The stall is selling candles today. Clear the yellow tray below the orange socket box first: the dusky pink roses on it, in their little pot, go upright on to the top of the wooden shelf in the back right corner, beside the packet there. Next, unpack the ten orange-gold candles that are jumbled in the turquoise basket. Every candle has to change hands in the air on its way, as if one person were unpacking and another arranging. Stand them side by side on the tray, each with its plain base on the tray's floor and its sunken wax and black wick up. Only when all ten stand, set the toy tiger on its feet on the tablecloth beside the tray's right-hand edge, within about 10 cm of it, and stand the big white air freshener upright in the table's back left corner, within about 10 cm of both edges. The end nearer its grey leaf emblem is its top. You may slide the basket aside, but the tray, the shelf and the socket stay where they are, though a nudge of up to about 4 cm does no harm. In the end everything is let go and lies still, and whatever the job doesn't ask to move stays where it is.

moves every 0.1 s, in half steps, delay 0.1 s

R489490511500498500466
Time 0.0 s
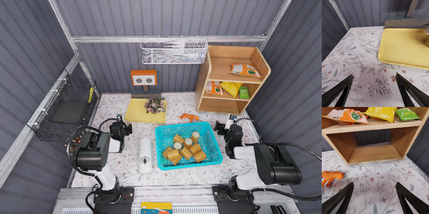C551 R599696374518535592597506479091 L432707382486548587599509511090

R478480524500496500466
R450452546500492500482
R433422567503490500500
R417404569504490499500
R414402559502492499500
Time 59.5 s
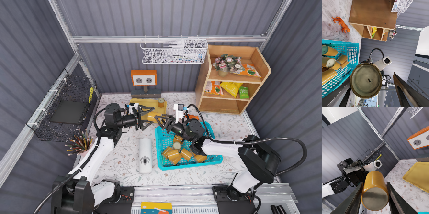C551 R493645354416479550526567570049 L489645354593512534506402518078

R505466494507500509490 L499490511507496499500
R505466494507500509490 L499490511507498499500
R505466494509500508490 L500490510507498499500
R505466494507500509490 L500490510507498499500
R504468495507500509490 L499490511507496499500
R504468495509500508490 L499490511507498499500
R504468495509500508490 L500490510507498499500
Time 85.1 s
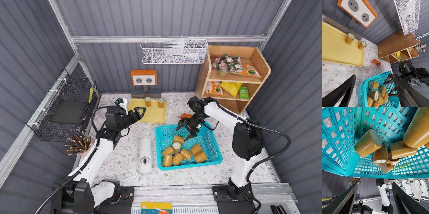C551 R526687348443577470549503413073 L471659371555534576564425487078

R499496460490496500500
R499494460489496499500
R501494459489496499500
R501492459489496499500
R504492459489498499500
R504492459489498499500
R504492459489498499500
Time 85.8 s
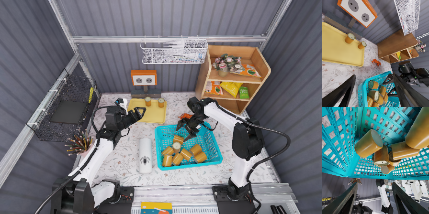C551 R526688348443577471549503413073 L471659371555534576564425487078

R504490459489496499500
R504490459489496499500
R504490459489496499500
R503490462489496499500
R503490462489496499500
R503490462489496499500
R503490462489496499500
R503490462489496499500
R503490465490496500500
R502492470493498501500
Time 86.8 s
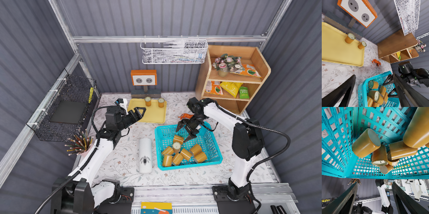C551 R526688346444576469549501413073 L471659371555534576564425487078

R501494482
R500496487
R498496491
R498496491
R498496491
R498496491
R498496491
R497498490497504502500
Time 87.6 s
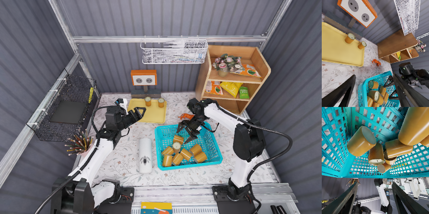C551 R526688344444576468550500413073 L471659371555534576564425487078

R496500488498510501500
R491508489500520500500
R486512495504528499500
R477536500506528501500
R472554509506524501500
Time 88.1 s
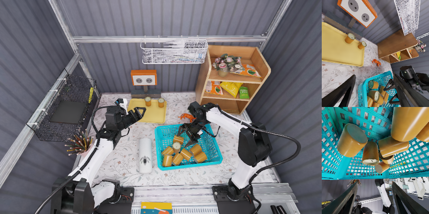C551 R526689338442576470543497410073 L471659371555534576564425487078

R475550520506518501500
R476548524508512501500
R478546527508510501500
R480550520507506499500
R486540518504504499500
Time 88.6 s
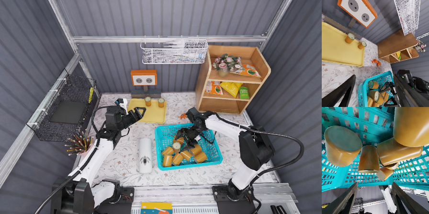C551 R523696337440576475536498407073 L471659371555534576564425487078

R489540519504504499500
R491544517
R491546512
R491544512
R493536513
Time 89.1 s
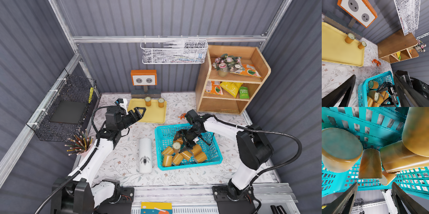C551 R521700337438575477535500406073 L471659371555534576564425487078

R493536513
R494538512
R495542509
R496538511501502494500
R496532511
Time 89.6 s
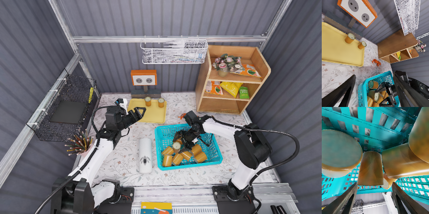C551 R520702337438575477535500406073 L471659371555534576564425487078

R499528511
R500528513
R501528512501502494500
R501528512501502494500
R501528512501502494500
R501528512501502494500
R501528512501502494500
R501528512501502494500
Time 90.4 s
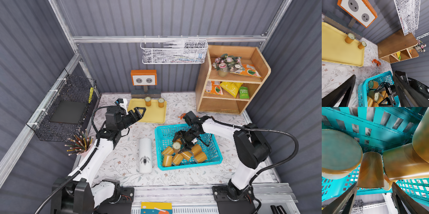C551 R519703337438575477535500406073 L471659371555534576564425487078

R502522509
R503518508
R505518506501502494500
R505518506501502494500
R506518505501500494500
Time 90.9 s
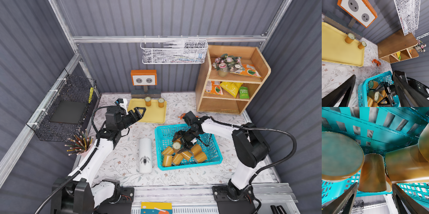C551 R519704338438575477534500406073 L471659371555534576564425487078

R505518504501500494500
R505518504501500494500
R505518504501500494500
R506518505501500494500
R505518504501500494500
R507516502499500493500
R507516502499500493500
R507516502499500493500
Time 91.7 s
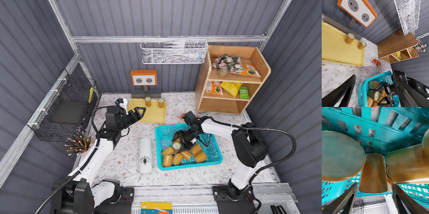C551 R518704338437574478534501406073 L471659371555534576564425487078

R507516502499500493500
R507516502499500493500
R511516504499500493500
R513516507499500493500
R515516506499500493500 L498500497504502505500
R515516506499500493500 L496500495506504511500
R514516505499500493500 L494504489513510520500
R512516503499500493500 L492508486518514529500
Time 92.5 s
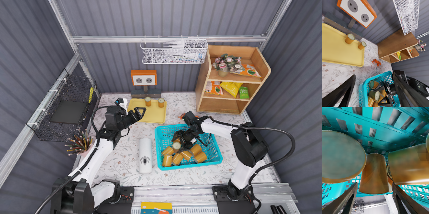C551 R518704338437574477534500406073 L471659371555534576566426485078

R512516503499500493500 L488512481520518535500
R512516503499500493500 L488512481519518538500
R515516503499500493460 L490514480521520540500
R515516503499500493460 L491516479521522540500
R511510504501500494460 L490518477521522540500
